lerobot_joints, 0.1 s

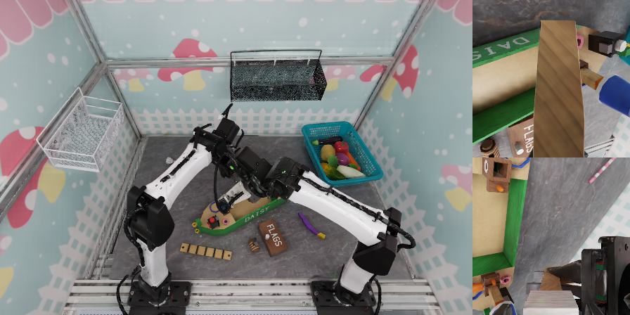R joints 58 100 107 -65 18 -79, 269 29 281, 53 27 -80, 57 58 58, 48. L joints -31 109 107 -63 21 -54, 354 22 218, 15 -51 -85, 28 -80 53, 16. Camera -118 47 886, 63 0 -78, 0 -100 0
{"right_j1.pos": 58.4, "right_j2.pos": 99.6, "right_j3.pos": 107.5, "right_j4.pos": -64.8, "right_j5.pos": 18.4, "right_j6.pos": -79.4, "right_grip.pos": 51, "left_j1.pos": -31.1, "left_j2.pos": 108.8, "left_j3.pos": 107.2, "left_j4.pos": -63.5, "left_j5.pos": 20.9, "left_j6.pos": -53.9, "left_grip.pos": 17}

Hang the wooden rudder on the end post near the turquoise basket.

{"right_j1.pos": 58.3, "right_j2.pos": 99.9, "right_j3.pos": 107.6, "right_j4.pos": -64.2, "right_j5.pos": 17.9, "right_j6.pos": -79.5, "right_grip.pos": 51, "left_j1.pos": -31.1, "left_j2.pos": 108.8, "left_j3.pos": 107.2, "left_j4.pos": -63.5, "left_j5.pos": 20.9, "left_j6.pos": -53.9, "left_grip.pos": 0}
